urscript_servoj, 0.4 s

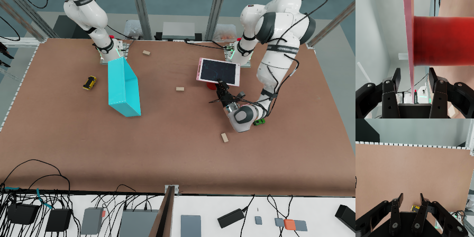R joints -20 -11 -30 -124 -5 115 40, 309 -921 301, 0 0 -100, -100 -2 0, 55. L joints -10 48 0 -97 -38 61 -111, 320 289 150, -94 -35 0, 0 0 -100, 50. Camera 840 28 931, -32 0 -95, -2 100 1
servoj([-0.3497, -0.1843, -0.5316, -2.1705, -0.0790, 2.0068, 0.6963]) # right
rq_move(97) # right
servoj([-0.1727, 0.8436, -0.0038, -1.6921, -0.6588, 1.0628, -1.9377]) # left
rq_move(110) # left

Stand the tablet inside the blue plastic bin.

rq_move(99) # right
servoj([-0.1727, 0.8436, -0.0038, -1.6909, -0.6575, 1.0578, -1.9377]) # left
rq_move(121) # left
